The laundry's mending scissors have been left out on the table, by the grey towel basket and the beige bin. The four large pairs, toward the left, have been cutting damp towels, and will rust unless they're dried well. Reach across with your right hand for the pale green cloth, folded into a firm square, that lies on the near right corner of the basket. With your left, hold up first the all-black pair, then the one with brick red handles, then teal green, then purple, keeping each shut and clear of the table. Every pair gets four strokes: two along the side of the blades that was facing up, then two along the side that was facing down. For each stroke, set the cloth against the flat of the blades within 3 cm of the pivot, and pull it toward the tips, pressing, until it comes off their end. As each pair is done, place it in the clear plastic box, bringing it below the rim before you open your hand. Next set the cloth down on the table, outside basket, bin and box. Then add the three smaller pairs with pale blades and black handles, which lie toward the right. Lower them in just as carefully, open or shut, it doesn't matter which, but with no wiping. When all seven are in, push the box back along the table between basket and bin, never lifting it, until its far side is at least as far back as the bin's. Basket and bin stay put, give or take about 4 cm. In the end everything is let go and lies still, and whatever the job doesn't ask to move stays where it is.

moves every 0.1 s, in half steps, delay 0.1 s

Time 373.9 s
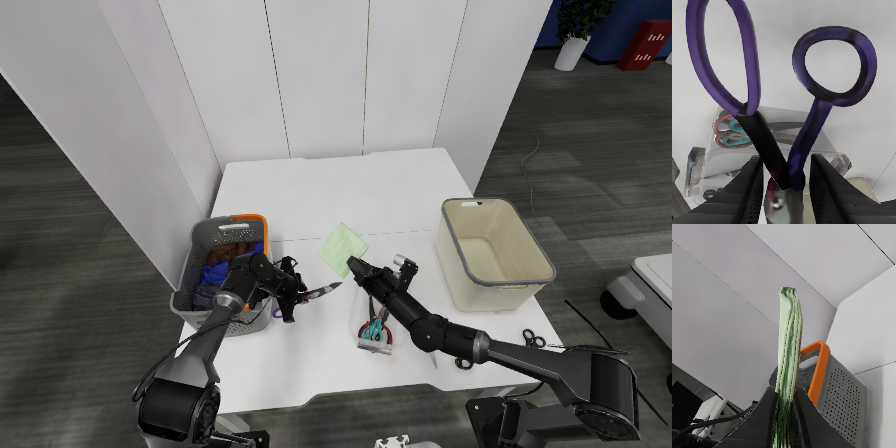C546 R503645355437503578548580536006 L474678351539589523486481597026

R475526479 L494488498500480494490
R477526485 L494490498500482494490
R477526487 L492490498500482494490
R479524487 L492492498502484494490
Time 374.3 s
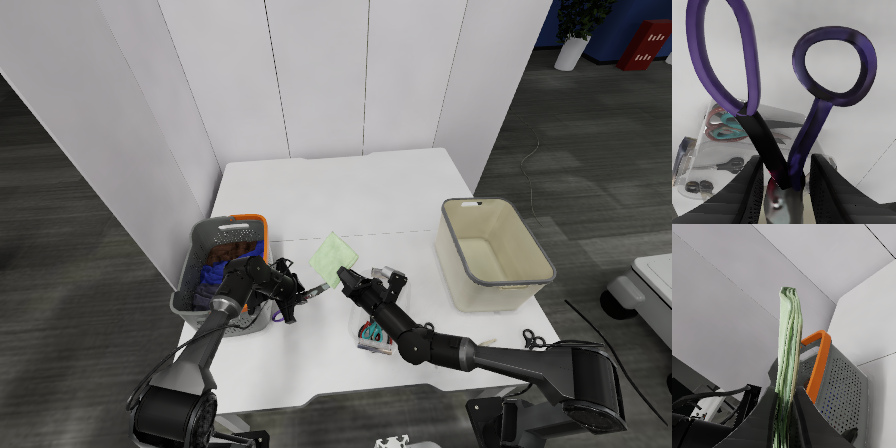C546 R499650352437503578549579537006 L473677350539589525476483596026

R483520489 L494492500502488496490
R488514491 L496492500502490496490
R490512490 L496492500502490496490
R490510490 L496492500502490496490
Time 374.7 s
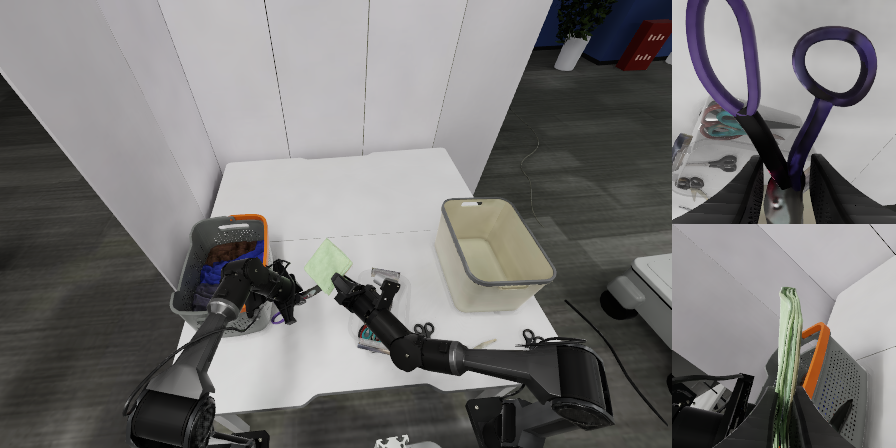C546 R496653351437503578550578537006 L473677350539588526472484595026

R490510492 L496492500502490496490
R492508492 L496490500502490496490
R496504494 L498492500502492498490
R498498496 L500492502504494498490
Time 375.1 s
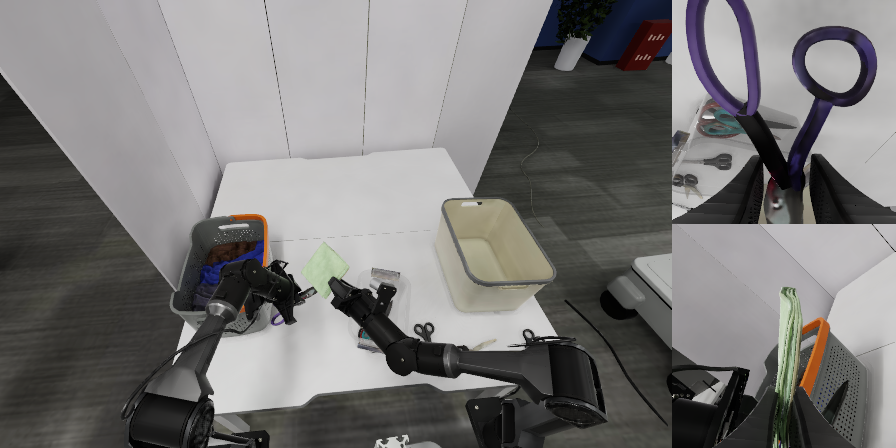C546 R494655350438504578551578537006 L472677350539588527468485594026

L500492502
L498494502
L498494500
hold
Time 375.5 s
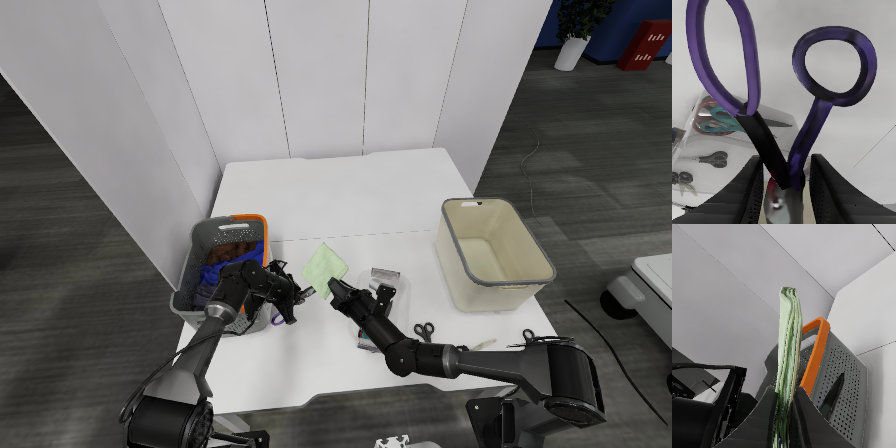C546 R494654350438503578550578537006 L472676350539588529466484593026

hold
hold
hold
hold
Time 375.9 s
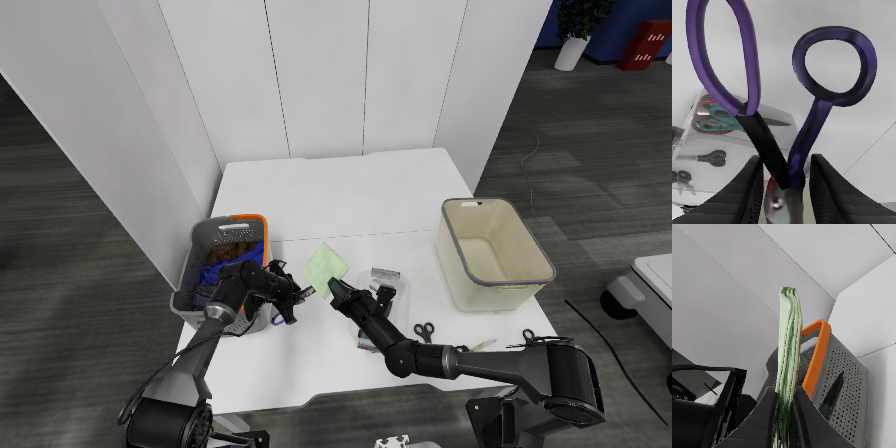C546 R494654349438503579550579537006 L472676350539587529466484593026

hold
R494524494
R487546487
R500568496
R516580509
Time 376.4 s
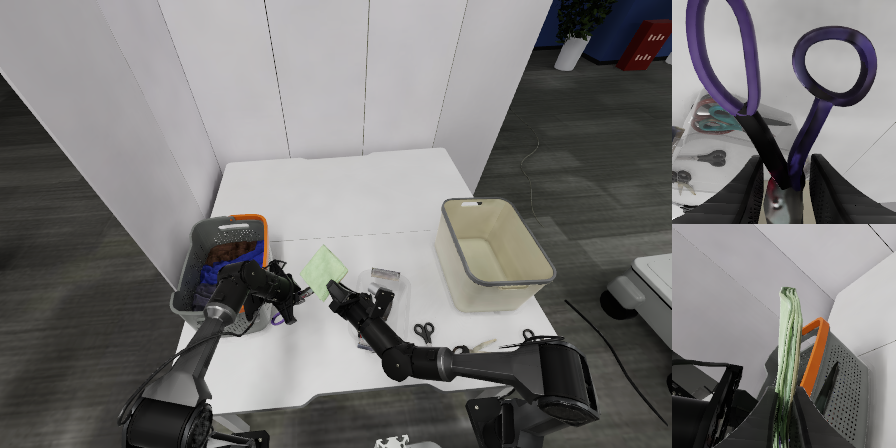C546 R493659348439503579549580535006 L472676350539587529466484593026

R519558511
R517530511
R517524511500500494494
R541510524498502492494
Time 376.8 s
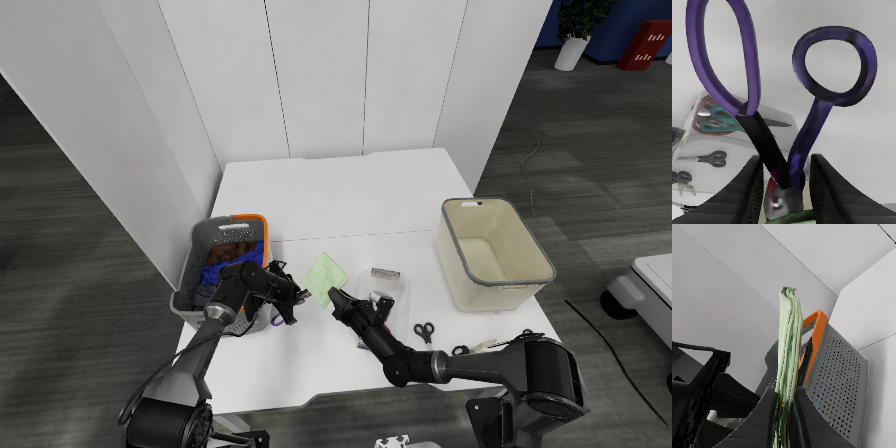C546 R494663348437500578546580538006 L472676350539588529466484593026

R566500535498502492494
R582494542498504490494
R586492542498502490494
R574496533498500490494
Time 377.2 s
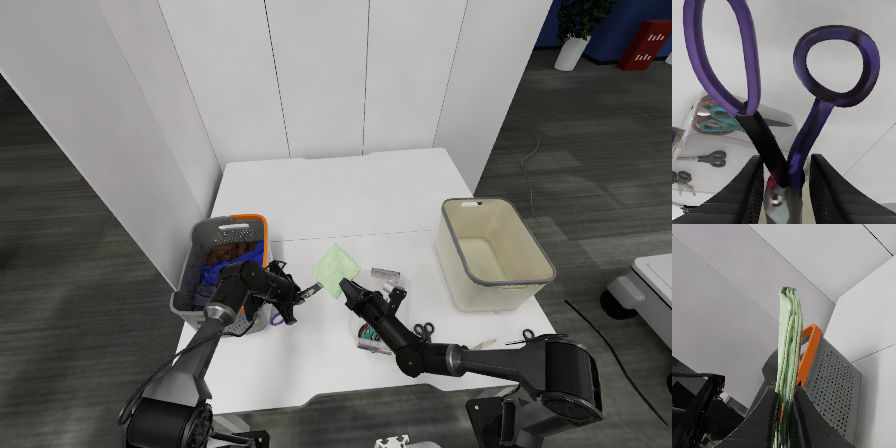C546 R505659354438499579547580537006 L472676350539587529466484593026

R561498525496500492494
R551498520496498492494
R549496518498498492494
R536462506498498494494
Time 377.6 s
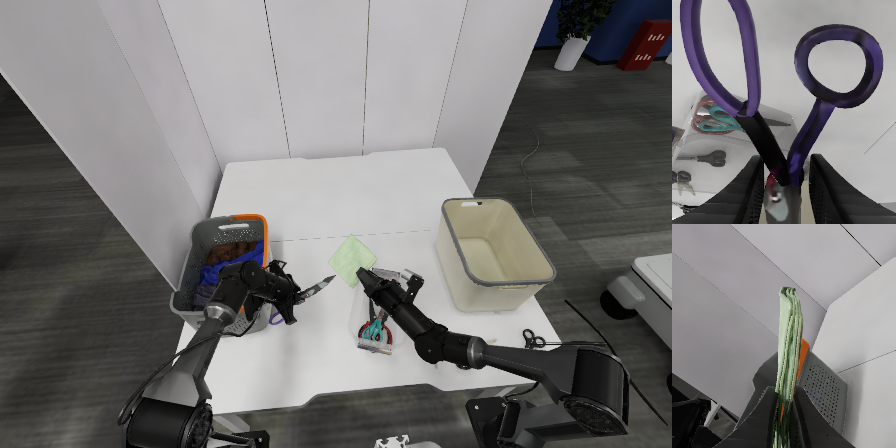C546 R514657359439501579548580536006 L472676350539587529466484593026

R522426495
R485442481
R455472470
R436502461
